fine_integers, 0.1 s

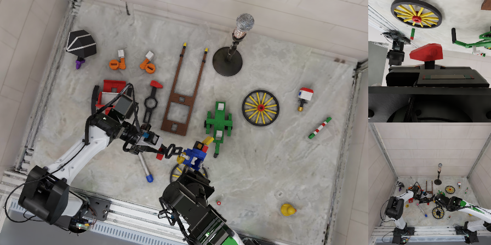R 218 -41 223, 56 21 -80, -21 -90 -39, 32. L 258 66 147, -21 -90 -39, 97 -16 -16, 15. Camera 236 -15 1139, 13 3 -99, 24 -97 0
21826,-4061,22328,-26702,4535,-7845,3161,25810,6630,14714,15995,15163,-12230,1533

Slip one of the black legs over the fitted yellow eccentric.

21823,-4063,22315,-26702,4535,-7845,1918,25649,6246,14915,16034,14897,-12149,0
